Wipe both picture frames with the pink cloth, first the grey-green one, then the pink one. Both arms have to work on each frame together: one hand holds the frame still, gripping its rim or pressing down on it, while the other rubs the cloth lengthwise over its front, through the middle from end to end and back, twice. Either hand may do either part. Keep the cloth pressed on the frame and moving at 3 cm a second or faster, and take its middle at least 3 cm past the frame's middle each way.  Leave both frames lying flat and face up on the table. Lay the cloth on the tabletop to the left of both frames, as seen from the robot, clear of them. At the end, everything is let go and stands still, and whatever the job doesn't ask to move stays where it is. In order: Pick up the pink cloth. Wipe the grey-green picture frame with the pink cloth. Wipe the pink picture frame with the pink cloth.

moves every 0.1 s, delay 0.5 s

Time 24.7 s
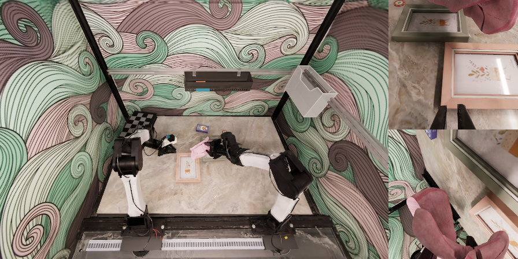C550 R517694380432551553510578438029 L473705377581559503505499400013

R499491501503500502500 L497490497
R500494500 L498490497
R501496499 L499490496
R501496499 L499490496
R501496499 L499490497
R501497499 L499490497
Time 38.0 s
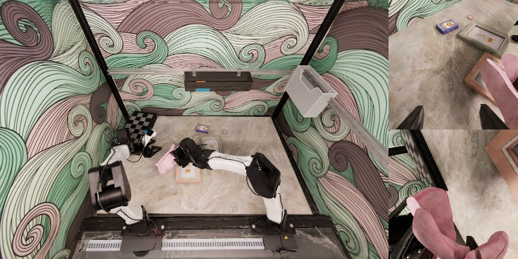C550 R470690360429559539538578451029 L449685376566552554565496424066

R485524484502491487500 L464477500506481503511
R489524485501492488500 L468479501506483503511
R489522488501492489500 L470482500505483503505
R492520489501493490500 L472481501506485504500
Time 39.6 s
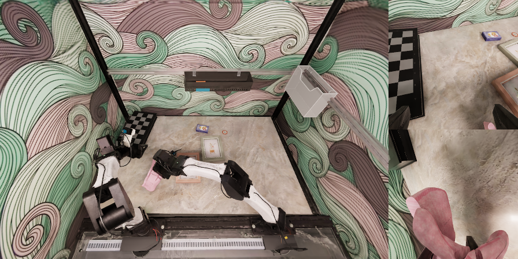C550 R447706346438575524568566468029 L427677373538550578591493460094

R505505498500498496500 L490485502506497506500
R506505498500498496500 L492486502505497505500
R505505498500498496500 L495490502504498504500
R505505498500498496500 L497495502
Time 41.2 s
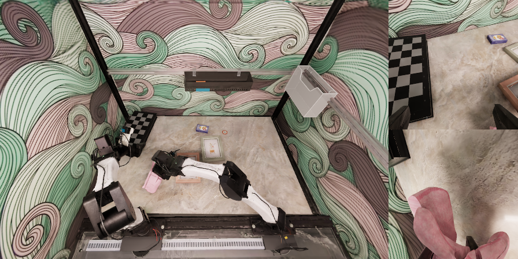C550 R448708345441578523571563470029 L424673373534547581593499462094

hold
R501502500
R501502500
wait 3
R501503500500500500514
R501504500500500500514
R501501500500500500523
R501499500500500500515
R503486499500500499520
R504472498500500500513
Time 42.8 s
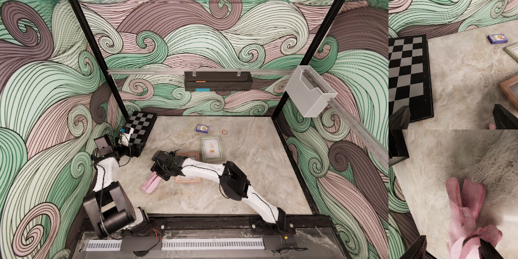C550 R448708345442578523572563470059 L424673373533547582593500462094

R523422491502500504507
R517446494501500503500
R513466495
R509477497
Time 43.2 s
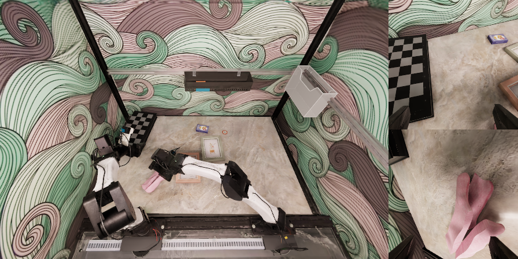C550 R451703344445581522575559469084 L424673373533547582593500462094

R506481498
R505479499
R504478500501500503500
R504478500501500503500
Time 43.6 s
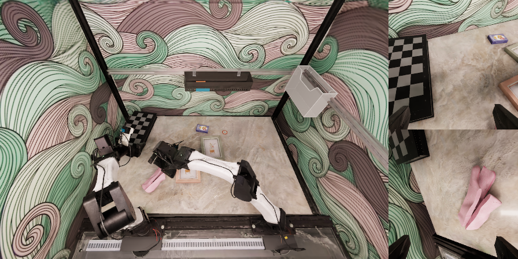C550 R455686342443579523573561470093 L424673373533547582593500462094

R503478500501500503500
R503477500501500504500
R502477500501500504500
R502477500501500504500
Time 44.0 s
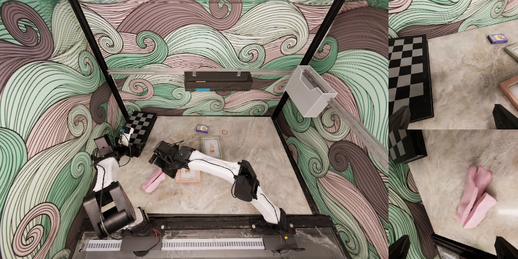C550 R456686342444580522574560470093 L424673373533547582593500462094

R502477501501500504500
R502477501501500504500
R500500500500500500500
hold
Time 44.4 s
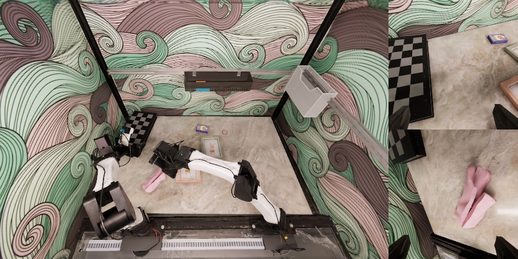C550 R456686342445581522575559470093 L424673373533547582593500462094

hold
hold
hold
hold
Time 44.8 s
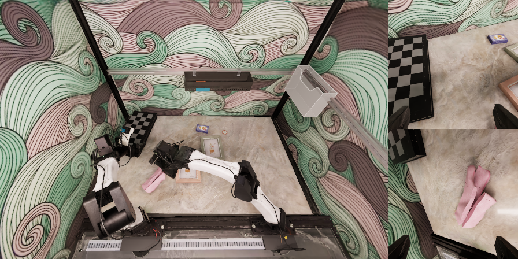C550 R456686342445581522575559470093 L424673373533547582593500462094

hold
hold
hold
hold
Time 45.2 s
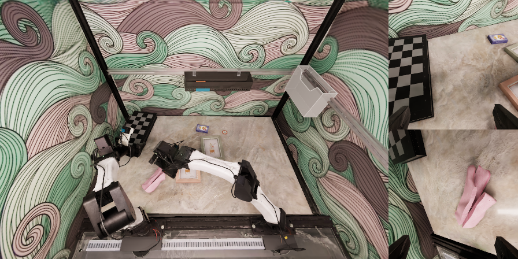C550 R456686342445580522575559470093 L424673373533547582593500462094

hold
hold
hold
hold
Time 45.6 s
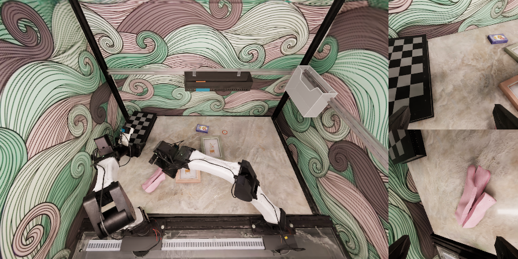C550 R456686342445580522575559470093 L424673373533547582593500462094

done
